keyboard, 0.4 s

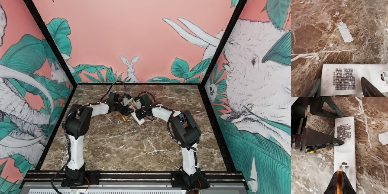R -52 822 510, -47 83 32, 79 22 57, 9. L -116 854 580, 65 67 36, 60 -17 -78, 67. Camera 880, 0 77 63, 100 0 0

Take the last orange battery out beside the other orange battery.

R> d1 f1 w1 x5 L> x1
